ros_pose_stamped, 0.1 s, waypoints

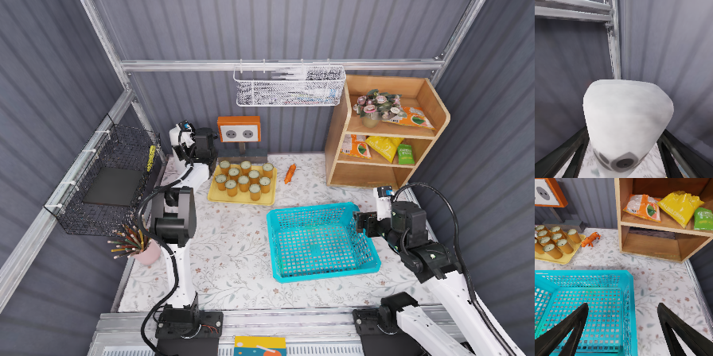R 265 -259 220, 83 8 -56, 9 -100 -1, 90. L 599 391 230, 69 70 -19, 71 -70 -2, 79. Camera -123 60 873, 63 0 -77, -2 -100 -1
right_pose: {position: {x: 0.2649, y: -0.2594, z: 0.2199}, orientation: {x: -0.882, y: -0.040, z: -0.469, w: 0.024}}
right_gripper: {position: 0.0895}
left_pose: {position: {x: 0.5989, y: 0.3908, z: 0.2304}, orientation: {x: -0.714, y: -0.292, z: -0.584, w: 0.252}}
left_gripper: {position: 0.0789}

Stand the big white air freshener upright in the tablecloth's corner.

right_pose: {position: {x: 0.2647, y: -0.2588, z: 0.2201}, orientation: {x: -0.884, y: -0.045, z: -0.464, w: 0.022}}
right_gripper: {position: 0.0898}
left_pose: {position: {x: 0.6138, y: 0.4091, z: 0.2121}, orientation: {x: -0.684, y: -0.341, z: -0.605, w: 0.223}}
left_gripper: {position: 0.0379}
